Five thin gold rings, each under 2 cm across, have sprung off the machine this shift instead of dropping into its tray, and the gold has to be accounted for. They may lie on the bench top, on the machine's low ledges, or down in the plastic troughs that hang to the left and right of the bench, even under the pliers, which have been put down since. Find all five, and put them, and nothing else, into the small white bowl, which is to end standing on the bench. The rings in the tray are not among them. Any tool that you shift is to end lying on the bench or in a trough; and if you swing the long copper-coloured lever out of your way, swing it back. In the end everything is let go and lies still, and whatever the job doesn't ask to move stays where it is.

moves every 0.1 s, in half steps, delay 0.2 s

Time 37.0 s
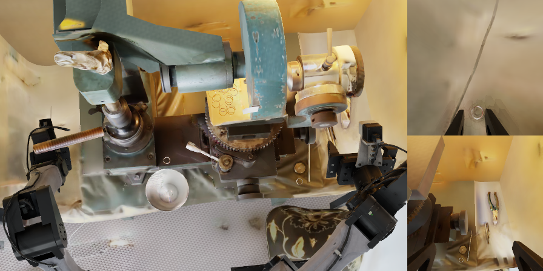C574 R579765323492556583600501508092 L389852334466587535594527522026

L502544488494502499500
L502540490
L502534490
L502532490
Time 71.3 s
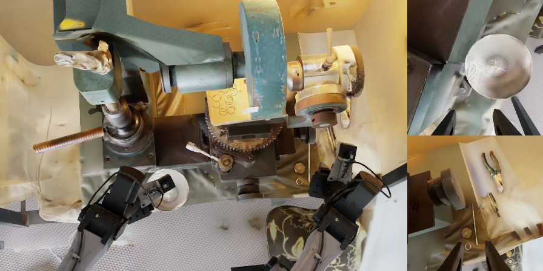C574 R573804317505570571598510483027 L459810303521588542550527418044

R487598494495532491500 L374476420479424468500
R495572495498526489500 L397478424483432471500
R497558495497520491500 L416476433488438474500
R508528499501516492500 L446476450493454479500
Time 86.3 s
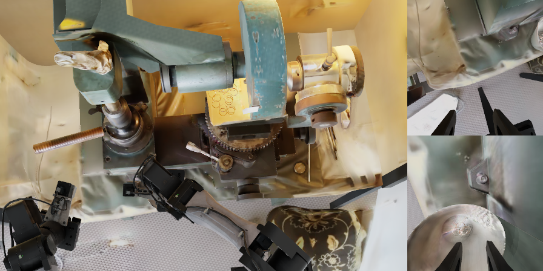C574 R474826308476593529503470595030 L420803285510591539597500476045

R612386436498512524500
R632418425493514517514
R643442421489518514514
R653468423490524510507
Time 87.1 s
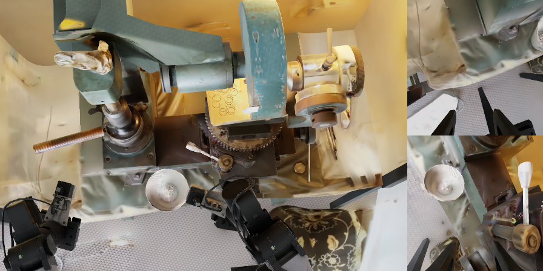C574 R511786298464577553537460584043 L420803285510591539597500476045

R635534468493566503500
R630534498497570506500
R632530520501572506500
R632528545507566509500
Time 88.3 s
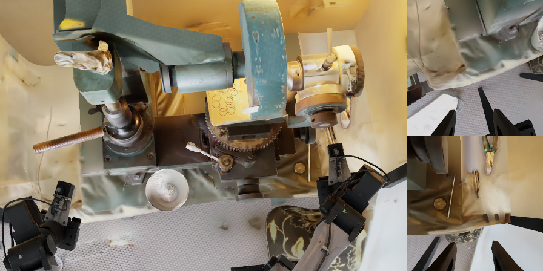C574 R581805310517584551597476508043 L420803285510591539597500476045

R572522673536512504500
R559522680538506502500
R551528677536504502500
R540540671534502502500
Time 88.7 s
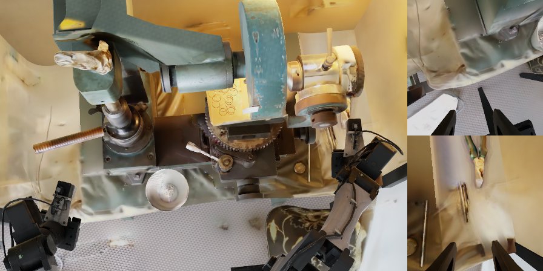C574 R594819328515585551599484498043 L420803285510591539597500476045

R534546668532500501500
R526556657530498503500
R522562644528498505500
R513544612524498504500
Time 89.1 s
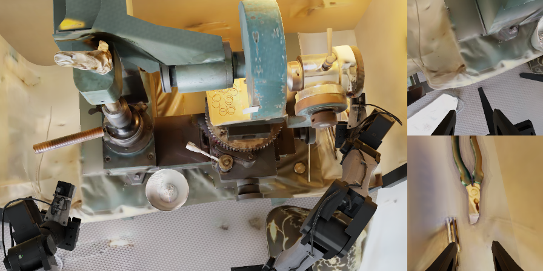C574 R601835354513581557599487495043 L420803285510591539597500476045

R508524586522498502500
R501502563520498501500
R501492555520496499500
R497488542518496501500
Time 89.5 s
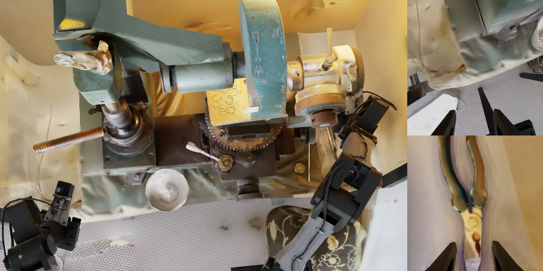C574 R604847367512580559599489495043 L420803285510591539597500476045

R494486534514496500500
R491484529514496502500
R493482529514496502500
R491484527514496502500
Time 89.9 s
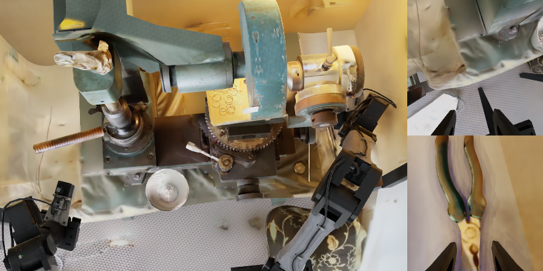C574 R604848370512578561599489495043 L420803285510591539597500476045

R492484525512498502500
R492488521510498502500
R495492515508498501500
R499496508
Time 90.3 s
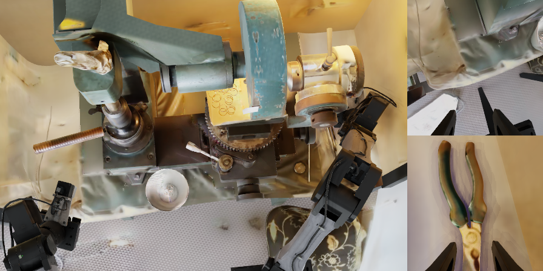C574 R604847372511577563599490495043 L420803285510591539597500476045

hold
hold
hold
R503502496
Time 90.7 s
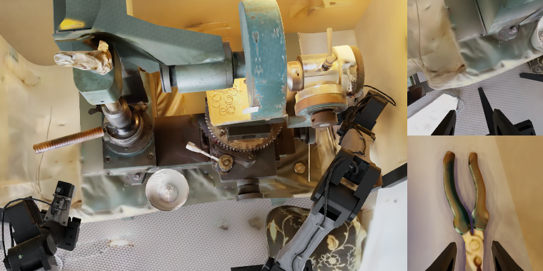C574 R603846373510575566599490496043 L420803285510591539597500476045

R503502496
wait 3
R500514498496502501500
R500526498495502503500
R502536498493502505500
R504536499493504505500
R504528501495504505500
R504520501495502503500
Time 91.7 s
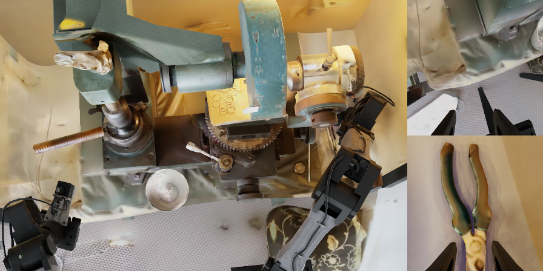C574 R603850373509576564600492495043 L420803285510591539597500476045

R502512498495502503490
R502508498497502504490
R501506496497502504461
R499506494496502501466
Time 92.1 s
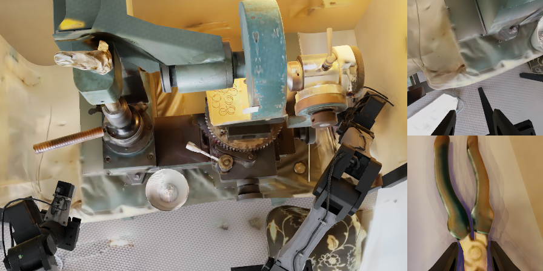C574 R604853374509577564600493495037 L420803285510591539597500476045

R499506494496502501469
R501506494496502501469
R501506494496502501469
R499506494
R499506494
R499506494
R499506494
R501506494
R501506494
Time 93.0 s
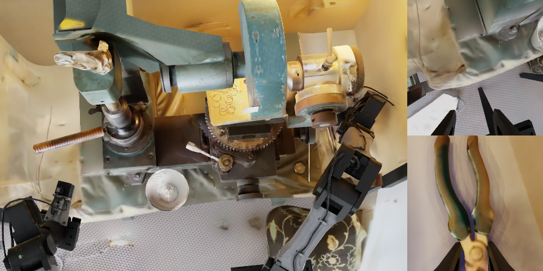C574 R604853374508577563600493495032 L420803285510591539597500476045

R499506494
R499506494
R499506494
R499506494
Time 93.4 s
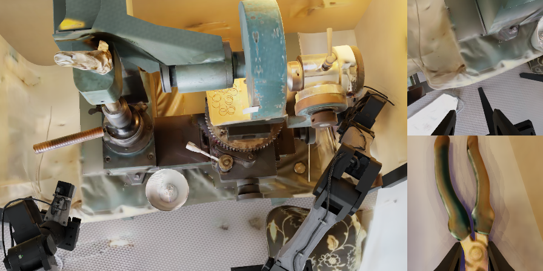C574 R604853374508577563600494495032 L420803285510591539597500476045

R499506496
R499506496
R499506496
R498496498500500500490
R498488500502500500490
R495472505506500501490
R492456511510500502490
R483444526513502504490
R477430541517502507490
R468426557517502507490
R459420574519498505490
R455432588520494503490
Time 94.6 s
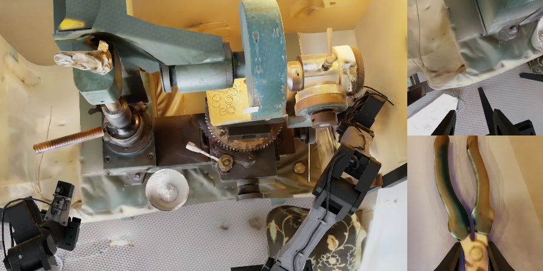C574 R602853375508577563600498491032 L420803285510591539597500476045

R457444596520492499490
R479462586521494497490
R493478568517496495490
R496490546513496496490
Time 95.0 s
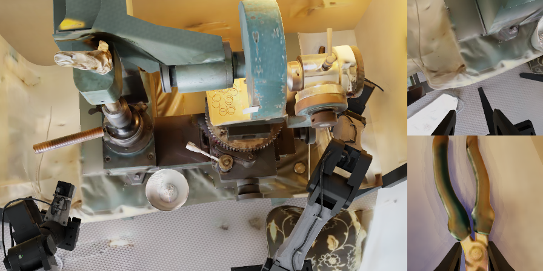C574 R595851382504578562600502492032 L420803285510591539597500476045

R496494536511494496490
R493494531511494496490
R493492529511494496490
R493490527511494496490
